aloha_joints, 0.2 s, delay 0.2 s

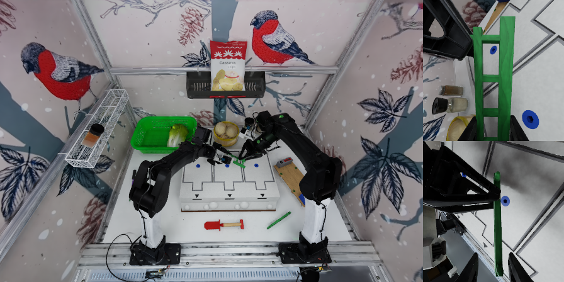R joints 19 117 116 -84 -40 0, 347 -71 214, -15 62 -77, 31 -71 -63, 34. L joints -25 109 81 -20 45 90, 385 -7 168, 12 -83 -54, -67 33 -66, 33. Camera -113 78 878, 65 -1 -76, -1 -100 0
[-0.444, 1.910, 1.413, -0.346, 0.786, 1.579, 0.36, 0.336, 2.048, 2.029, -1.465, -0.693, -0.004, 0.36]

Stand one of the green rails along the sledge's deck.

[-0.442, 1.932, 1.481, -0.379, 0.841, 1.235, 0.00, 0.223, 1.730, 1.766, -1.105, -0.567, 0.339, 0.37]
